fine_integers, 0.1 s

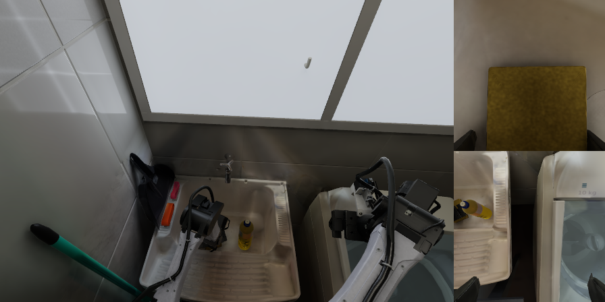R 221 -319 558, 48 -3 -88, -5 -100 1, 92. L 402 97 25, 42 18 -89, 37 -93 -1, 91. Camera -75 -8 1119, 70 4 -71, 6 -100 1
22121,-31914,55840,30221,-657,7685,9180,40235,9725,2451,-29046,-5558,-7015,9100

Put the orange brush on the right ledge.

22113,-31910,55822,30218,-657,7685,9180,41076,9506,2216,-29030,-5476,-7339,9113
